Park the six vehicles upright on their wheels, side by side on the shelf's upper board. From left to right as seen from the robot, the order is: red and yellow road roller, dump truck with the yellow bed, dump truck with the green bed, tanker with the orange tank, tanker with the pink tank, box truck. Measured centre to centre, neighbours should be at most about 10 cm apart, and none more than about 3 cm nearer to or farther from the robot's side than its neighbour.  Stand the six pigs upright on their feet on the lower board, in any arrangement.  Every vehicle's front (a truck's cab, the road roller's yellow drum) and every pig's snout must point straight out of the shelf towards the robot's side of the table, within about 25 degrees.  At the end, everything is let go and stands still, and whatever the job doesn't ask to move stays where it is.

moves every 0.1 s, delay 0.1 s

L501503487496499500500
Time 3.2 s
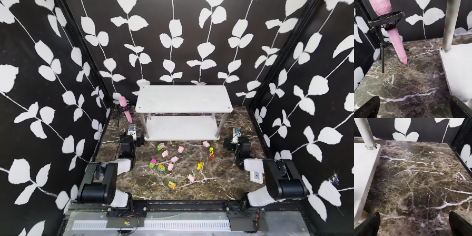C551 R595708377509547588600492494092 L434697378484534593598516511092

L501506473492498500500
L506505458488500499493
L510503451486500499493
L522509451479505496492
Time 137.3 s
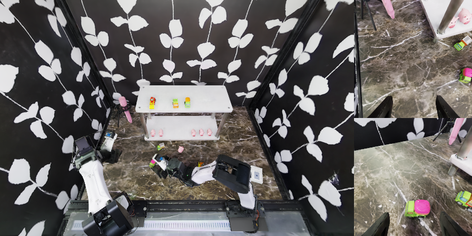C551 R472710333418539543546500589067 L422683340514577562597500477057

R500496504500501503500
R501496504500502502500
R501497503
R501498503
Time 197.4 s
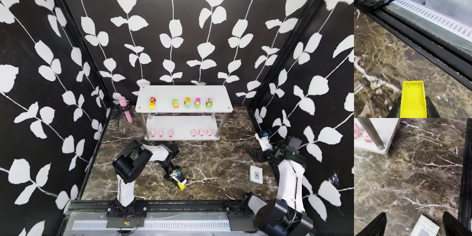C551 R609684343482577561596501528076 L510722306553562443427500432026

L491468498493490506500
L485453503493479507500
L481446508494471508500
L476444512494464508500
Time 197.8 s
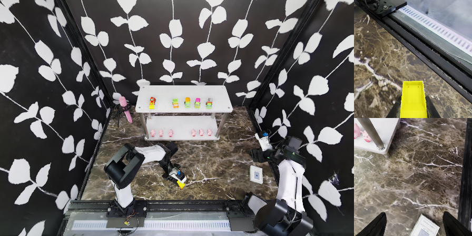C551 R609684343482577561596501528076 L509712306558563448434499425026

L476444515494462509500
L475444518494460509500
L474443521494458508500
L474441525494456507500
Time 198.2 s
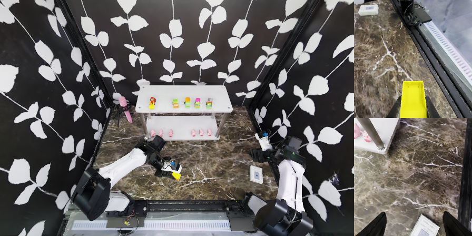C551 R609684343482577561596501528076 L502692310572564472465497406026

L475436530495455505500
L477432535497455503500
L477431538498455501500
L479432544499455499500
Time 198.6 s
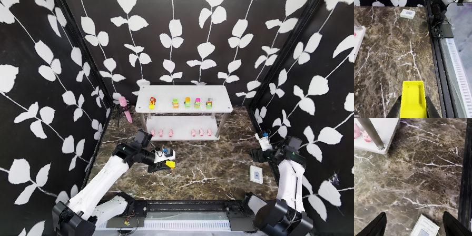C551 R609684343482577561596501528076 L496673316577564497501495400026

L481432550500455498500
L483431556503455496500
L483430560505455495500
L482432565507453494500
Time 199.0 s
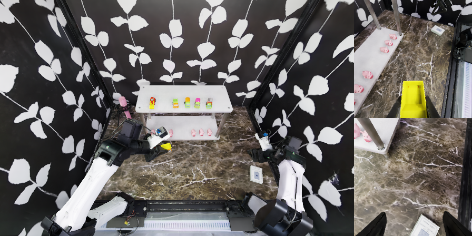C551 R609684343482577561596501528076 L491648329573561531543496410026

L481433568509451494500
L479441571510448494500
L477446575511445495500
L475461576509444497500
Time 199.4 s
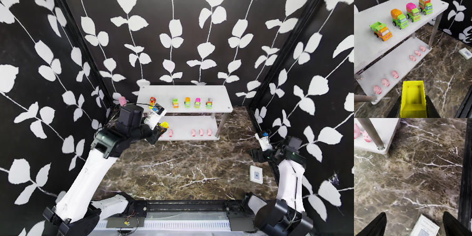C551 R609684343482577561596501528076 L489632343559558557571497430026

L474472576508443498500
L475488572506445499500
L476498568505447500500
L482502562506456498500
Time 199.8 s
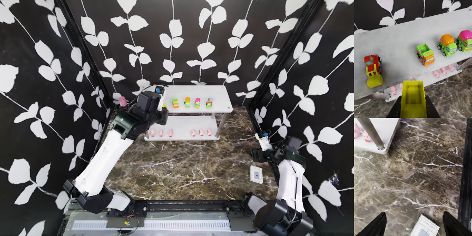C551 R609684343482577561596501528076 L487628366522559578596500473026

L487502558509465496500
L491501541509479496500
L496496529511490496500
L495493517509495498500
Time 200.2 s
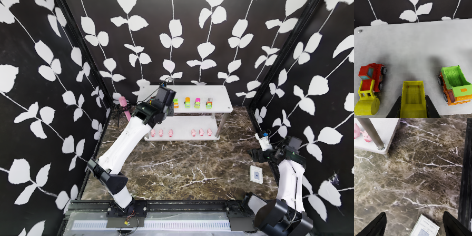C551 R609684343482577561596501528076 L487635380501560580600501498026

L492498511506495500500
L492499507504496501500
L492499506503496502500
L492498506503496502500
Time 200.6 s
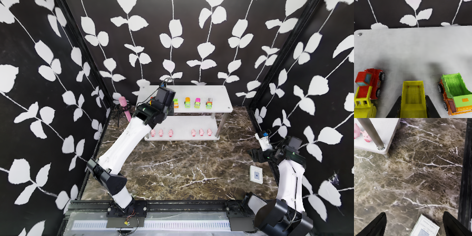C551 R609684343482577561596501528076 L487635381502558582600499499026

L492498506503496502500
L492498506503496502500
L492498506503496502500
L492498506502496502500
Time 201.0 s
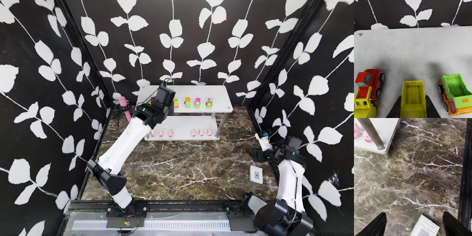C551 R609684343482577561596501528076 L487635382502557582600499499026

L492498504502496502500
L493499503501497501500
L496499503
L499499502
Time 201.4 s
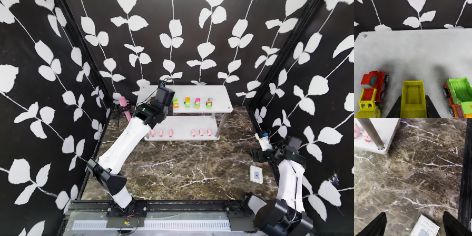C551 R609684343482577561596501528076 L485635383499556583600500501026

hold
L502499500
L502499500
L502499500
L502499501
L502499500
L502499500
L502499500
L502499500
L502499500501500500524
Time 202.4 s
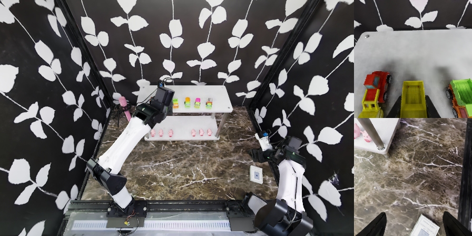C551 R609684343482577561596501528076 L484635383498556583600501502026

L502498500501500500524
L501498500501500500515
L500498501
L497495495498499502500
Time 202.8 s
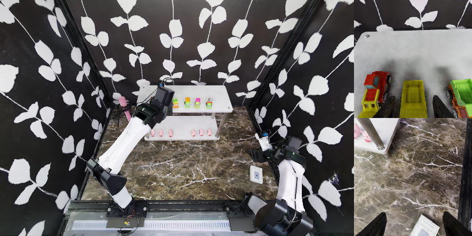C551 R609684343482577561596501528076 L484635383498556583600501502049

L495492489495498504500
L494475482497499504500
L493462475500501504500
L493460462503503503500
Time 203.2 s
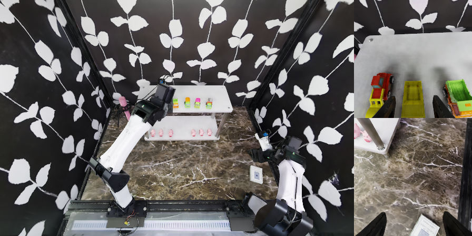C551 R609684343482577561596501528076 L485631382496557582600502503049

L494465453504505502500
L494484443499505502509
L491492438497504500509
L487501444495501500507
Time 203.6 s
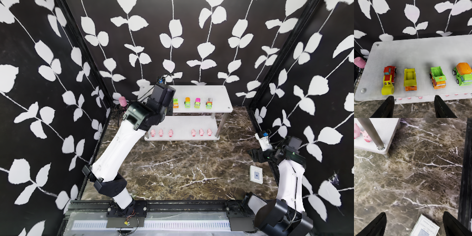C551 R609684343482577561596501528076 L486619368503553585600502496055

L487508452495499500500
L493507471496499500500
L498505484498501500500
L498502493
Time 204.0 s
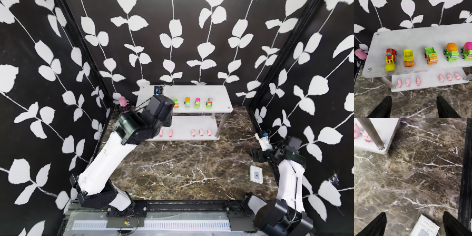C551 R609684343482577561596501528076 L486619355506555583600501492059

L497501495
L496500495
L495498495
L495498495
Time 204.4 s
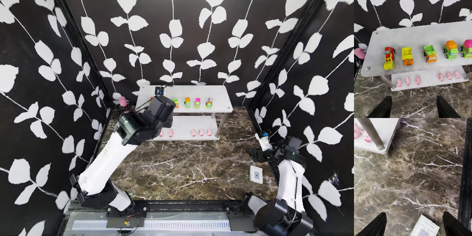C551 R609684343482577561596501528076 L487619355506556583600502491059

L495498495
L496498496
L497499497
hold
hold
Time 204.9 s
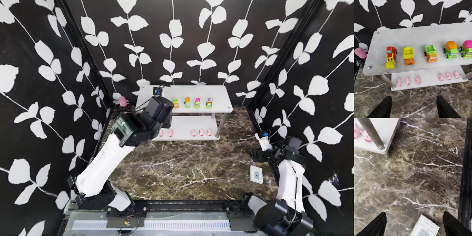C551 R609684343482577561596501528076 L486619354507555583600500492059

hold
hold
hold
hold
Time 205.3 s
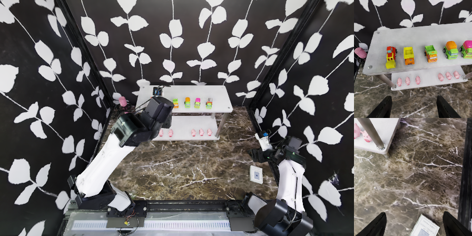C551 R609684343482577561596501528076 L485619354506555583600500492059

hold
hold
hold
hold
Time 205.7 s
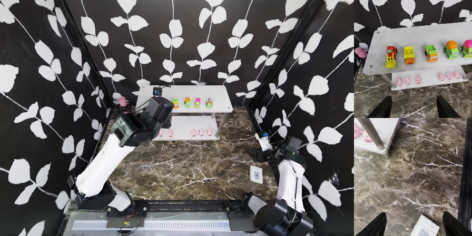C551 R609684343482577561596501528076 L485619354506555583600501492059

hold
hold
hold
hold
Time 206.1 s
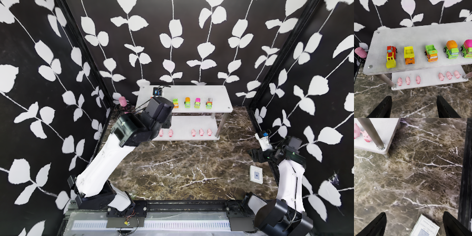C551 R609684343482577561596501528076 L485619354506555583600501492059

done
